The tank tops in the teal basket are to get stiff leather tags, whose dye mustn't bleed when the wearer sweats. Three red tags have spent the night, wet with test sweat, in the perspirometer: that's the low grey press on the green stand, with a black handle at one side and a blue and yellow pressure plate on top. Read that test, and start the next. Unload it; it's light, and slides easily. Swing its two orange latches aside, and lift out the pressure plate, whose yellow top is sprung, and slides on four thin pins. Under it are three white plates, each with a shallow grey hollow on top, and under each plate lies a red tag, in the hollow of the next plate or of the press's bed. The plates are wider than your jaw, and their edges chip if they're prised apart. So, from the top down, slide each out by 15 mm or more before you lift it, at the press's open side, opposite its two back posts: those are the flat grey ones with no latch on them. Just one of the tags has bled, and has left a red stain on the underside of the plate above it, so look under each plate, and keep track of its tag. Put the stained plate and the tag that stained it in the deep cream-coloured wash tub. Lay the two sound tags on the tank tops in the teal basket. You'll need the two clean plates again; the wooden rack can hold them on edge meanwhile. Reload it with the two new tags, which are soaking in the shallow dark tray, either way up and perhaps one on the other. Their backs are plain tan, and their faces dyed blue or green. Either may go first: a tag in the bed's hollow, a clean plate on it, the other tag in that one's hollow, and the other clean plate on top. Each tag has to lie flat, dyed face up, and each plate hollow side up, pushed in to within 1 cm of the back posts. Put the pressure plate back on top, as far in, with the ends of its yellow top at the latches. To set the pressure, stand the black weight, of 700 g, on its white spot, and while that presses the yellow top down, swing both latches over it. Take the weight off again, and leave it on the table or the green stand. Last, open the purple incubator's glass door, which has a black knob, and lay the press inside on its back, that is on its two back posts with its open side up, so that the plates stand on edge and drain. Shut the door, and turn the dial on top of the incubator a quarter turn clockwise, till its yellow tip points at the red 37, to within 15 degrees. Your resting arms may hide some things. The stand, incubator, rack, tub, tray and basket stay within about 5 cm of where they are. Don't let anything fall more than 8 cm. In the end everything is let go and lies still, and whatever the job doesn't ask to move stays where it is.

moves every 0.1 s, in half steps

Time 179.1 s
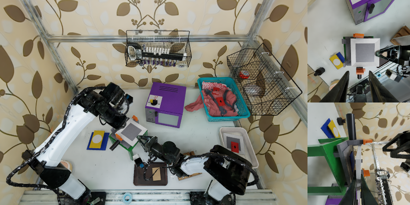C551 R477684342419503558501400506008 L459661348516596524581501441042

R511536494509502484493
R512534492502502489493
R512532492500502489517
R512532492498502490517
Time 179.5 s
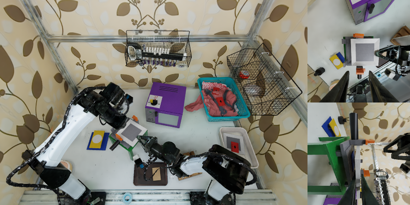C551 R477685343419503558499400504017 L459661348516596524581501441042

R512532492498502490514
R512532492500502489500
R512532492500502489500
R508528494498502490500
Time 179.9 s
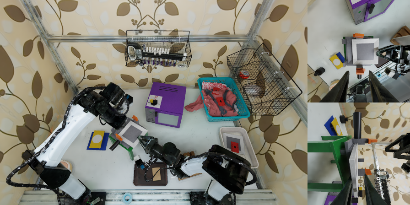C551 R478687342419505559497400504024 L459661348516596524581501441042

R515522487498500493500
R525518479498500493500
R548514465494502492500
R565500456491504492500
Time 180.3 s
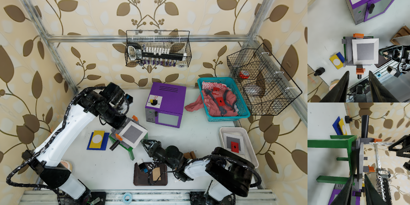C551 R483689338420508559494400505024 L459661348516596524581501441042

R573496459477514495500
R574510467460526496500
R564536477436542504510
R560562485420554508510
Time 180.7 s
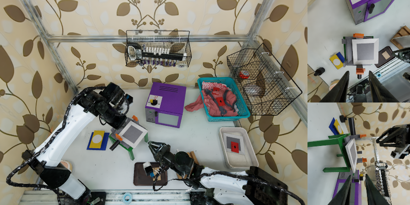C551 R492683331425511566502402518031 L459661348516596524581501441042

R559580486411560508511
R559568486414564511506
R557546485420566516509
R557536482424564517507
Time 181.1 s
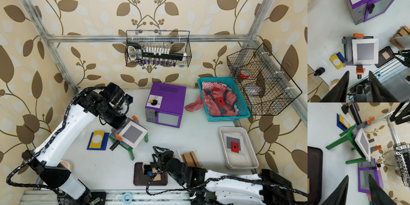C551 R496690326441534573517417553043 L459661348516596524581501441042

R558536478427564517509
R560536473429564516506
R561534466430568514509
R562534465428570513507
